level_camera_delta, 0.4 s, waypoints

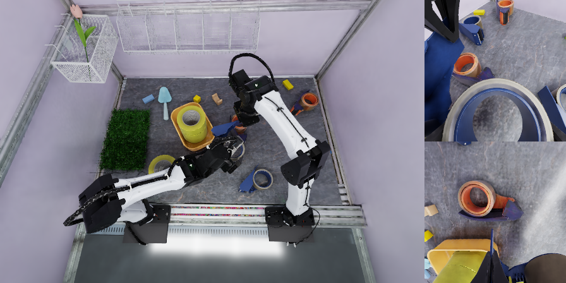R 109 669 366, -1 99 14, 34 14 -93, 3. L 64 703 246, 59 57 56, 64 9 -76, 87. Camera 851, -3 93 38, 100 3 0

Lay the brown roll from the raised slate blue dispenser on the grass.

R506503503501499496497 L503431500507498489460
